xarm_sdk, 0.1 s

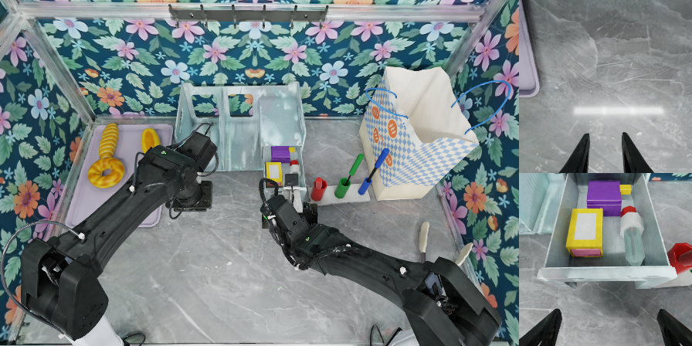R 355 -86 104, 77 1 -64, 2 -100 0, 92. L 341 148 142, 17 1 -99, 1 -100 -1, 30. Camera -5 -2 853, 53 -1 -85, 0 -100 1
right.set_servo_cartesian([354.6, -86.0, 104.2, 179.9, -50.0, 1.0])
right.set_gripper_position(841)
left.set_servo_cartesian([340.8, 148.0, 142.2, -179.7, -9.9, 0.3])
left.set_gripper_position(279)

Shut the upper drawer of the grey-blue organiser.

right.set_servo_cartesian([359.4, -84.9, 105.0, 178.4, -50.1, 2.6])
right.set_gripper_position(798)
left.set_servo_cartesian([340.7, 148.0, 142.2, -179.6, -9.8, 0.3])
left.set_gripper_position(274)
